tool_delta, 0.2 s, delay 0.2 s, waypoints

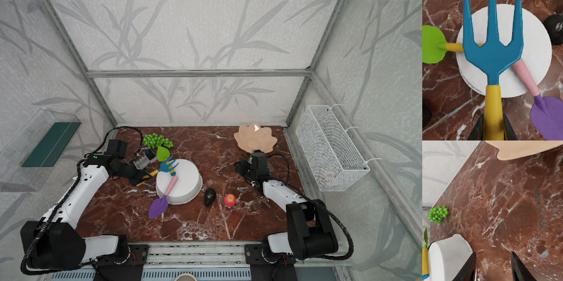R 132 780 490, -39 61 69, 72 67 -19, 39. L -276 713 399, 47 84 28, 61 -7 -79, 20. Camera 886, 0 76 64, 100 0 0

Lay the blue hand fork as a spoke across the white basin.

R568519498489526551499 L586524536493495524488
